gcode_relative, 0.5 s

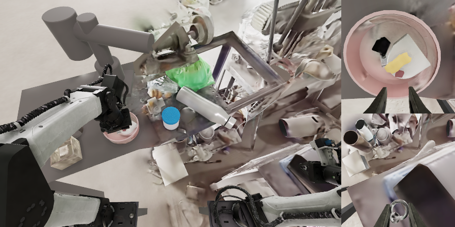R 149 -510 12, 44 2 -90, -3 -100 -4, 26. L 296 200 81, 15 6 -99, 28 -96 -2, 31. Camera 22 1 623, 53 0 -85, -1 -100 -1

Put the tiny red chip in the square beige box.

T1 G91 G1 X-1.4 Y-7.0 Z-16.1 A0.2 B-0.4 C-0.3 S21.5
T2 G91 G1 X0.0 Y0.0 Z0.0 A0.0 B0.0 C0.0 S29.7
